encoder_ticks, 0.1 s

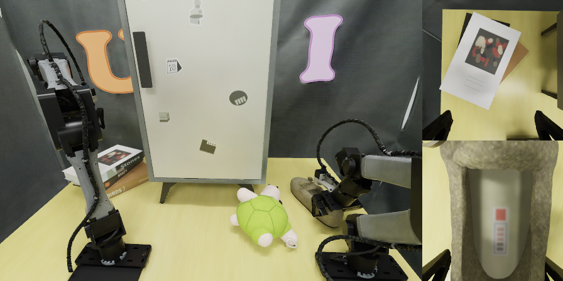R joints -5 46 21 -44 -10 -20, 172 -317 40, 36 13 -92, 30 -96 -2, 93. L joints 41 90 108 -87 19 37, 276 497 302, 46 -2 -89, 0 -100 2, 93. Camera -409 5 555, 91 8 -41, 8 -100 -3
1992,2576,2292,1544,1940,1820,93,2511,3076,3279,1056,2259,2469,93

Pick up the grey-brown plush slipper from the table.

1997,2581,2292,1564,1956,1836,93,2511,3076,3279,1056,2259,2469,93
